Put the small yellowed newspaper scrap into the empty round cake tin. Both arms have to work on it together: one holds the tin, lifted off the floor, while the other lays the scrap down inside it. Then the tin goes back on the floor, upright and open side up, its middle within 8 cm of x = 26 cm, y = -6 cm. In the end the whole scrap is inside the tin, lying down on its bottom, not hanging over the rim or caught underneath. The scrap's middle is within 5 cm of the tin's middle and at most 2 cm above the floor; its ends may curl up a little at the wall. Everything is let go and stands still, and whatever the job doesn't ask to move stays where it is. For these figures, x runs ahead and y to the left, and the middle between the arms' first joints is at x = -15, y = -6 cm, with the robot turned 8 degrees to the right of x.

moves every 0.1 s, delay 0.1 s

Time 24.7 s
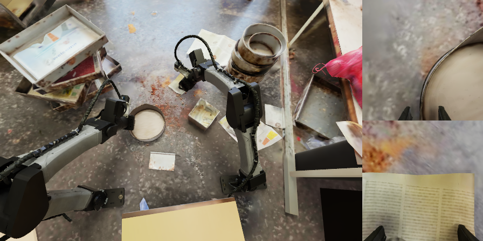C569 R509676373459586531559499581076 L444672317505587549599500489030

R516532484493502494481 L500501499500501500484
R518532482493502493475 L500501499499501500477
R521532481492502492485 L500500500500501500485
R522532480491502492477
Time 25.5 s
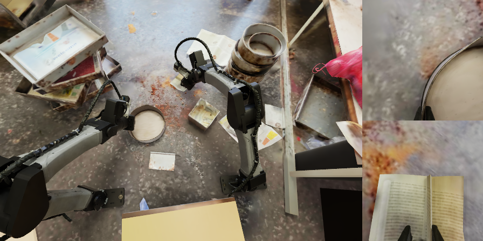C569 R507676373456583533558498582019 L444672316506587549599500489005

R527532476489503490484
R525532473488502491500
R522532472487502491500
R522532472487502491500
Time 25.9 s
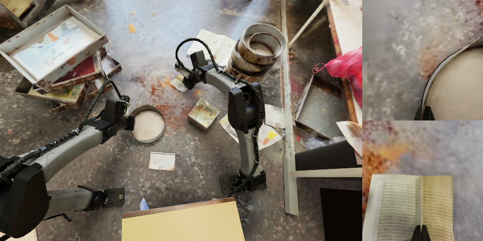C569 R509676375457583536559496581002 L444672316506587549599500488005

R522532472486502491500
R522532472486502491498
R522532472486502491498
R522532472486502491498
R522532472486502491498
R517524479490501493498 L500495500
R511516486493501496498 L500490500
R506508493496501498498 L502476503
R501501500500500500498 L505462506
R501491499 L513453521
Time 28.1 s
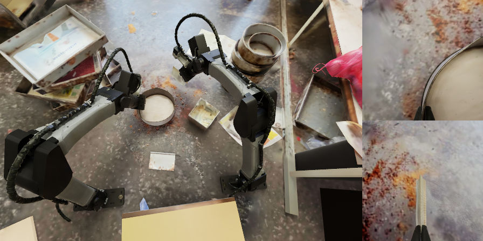C569 R504649368454581537569506572002 L456661335505589545599501486005

R488449472496512507498 L504486510504498498496
R485454468495512506498 L504486510504498498496
R484459465493513505498 L504486510504498498496
R485464464493513504498 L504487510505498498496
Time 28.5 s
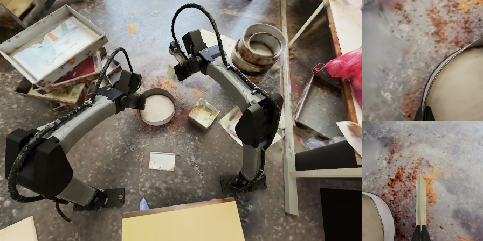C569 R497640360454581537575513565002 L456661335505589545599501486005

R484469462492512504498 L504488509504498498496
R487474464492511503498 L503493506503498499496
R490477467493511502498 L502494505
R495478476496510502498 L501497503
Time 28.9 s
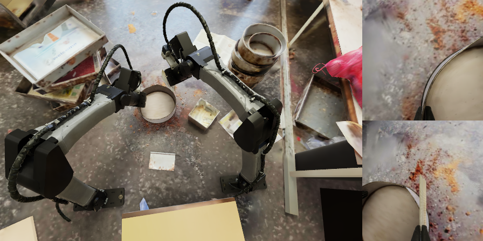C569 R490636349456584532579520558002 L457658337506588547599500488005

R498478479497509502498 L500499501
R499477483498508503498
R499478484499507502498
R499478486499505502498
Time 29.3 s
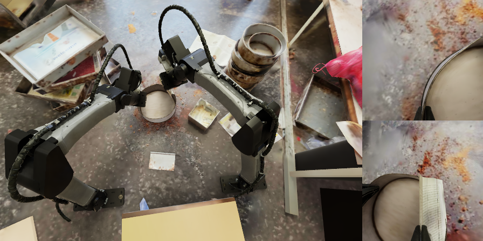C569 R486636343458586529583523552002 L457658337505588548599500489005

R499478487500505502498
R501478490501504503498
R501481490500504502498
R502481489500504502498
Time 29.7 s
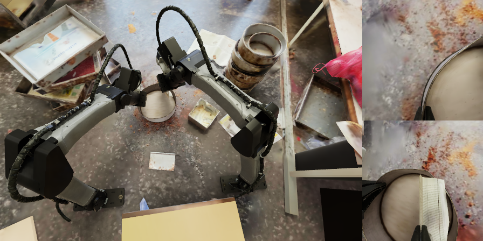C569 R484635340459587528584524549002 L457657338505587548599500489005

R501480489500504502498
R502480492501503502498
R503479495502503502498
R505480497503503502498
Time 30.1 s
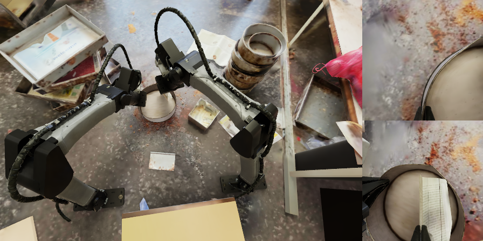C569 R483635337459587526584525548002 L457657338505587549599500489005

R505481497503503502498
R505482497503502502498
R505482497503502502498
R504484497502501502498
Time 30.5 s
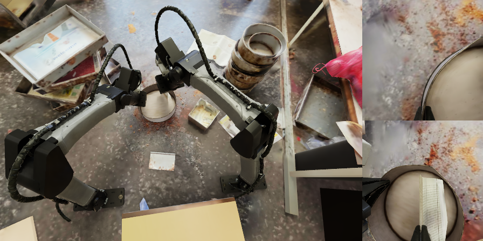C569 R484633337459587528585525547002 L457657338505587549599500489005

R503490497
R502500498
R501505499
R501506499
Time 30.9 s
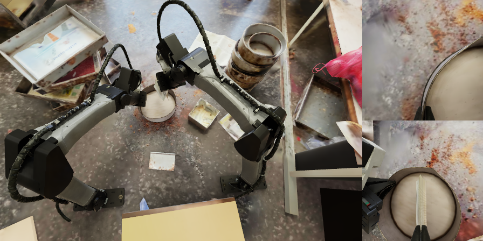C569 R484629337457585530585526547002 L457657338505587549599500489005

R501506500
R500505500
R500503501
R499502501
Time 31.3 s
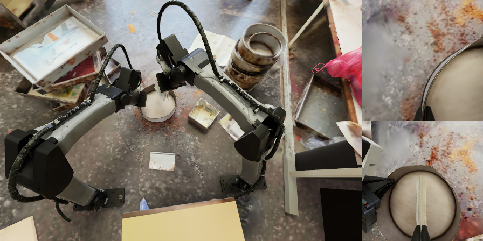C569 R485630337458586530585525546002 L457657338505587548599500489004

R499502501
R499502501
R499502501
R499502501
R499502501
R499502501
R500502501
R499502501
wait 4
R500503500
R499506500
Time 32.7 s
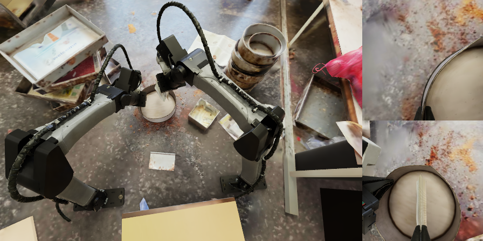C569 R485631337459586529585525546002 L457658338505587548599500489004

R499517499498499499498
R498527498497499499498
R497535498496499498498
R496541498495498498498
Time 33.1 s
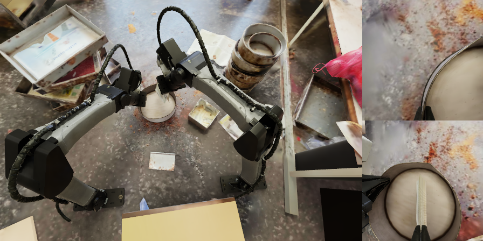C569 R485635336460588527585525546002 L457658338505587548599500489004

R493541497496498498498
R491539496496498499498
R484532492498498500498
R477528489
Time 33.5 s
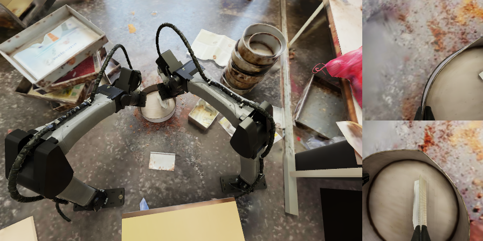C569 R485648336464590523586523545002 L457658337505588548599501489004

R480523490 L502499501
R487523493 L503498502
R496516498499500501534 L503498502
R499509500499501501534 L502498502
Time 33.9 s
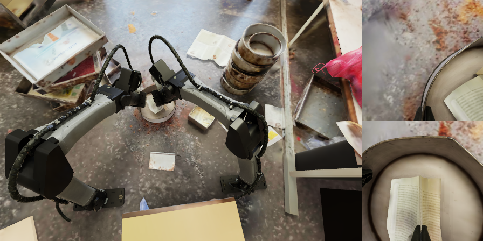C569 R479653332462590521584524548007 L456658337504588548599502489004

R501507501499501501523 L502498501
R501506501 L501498501
R501506501 L501498501
R502506500 L501498501
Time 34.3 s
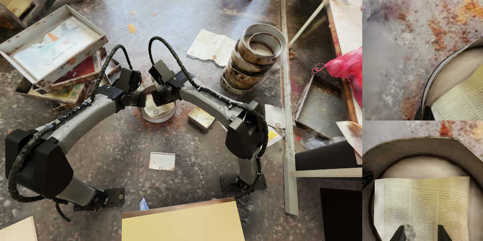C569 R478654332462590521584525547035 L457658337505588548599501489004

R498511498 L500498501
R492515495 L500498501
R491518495 L500498501
R492519497 L500498501
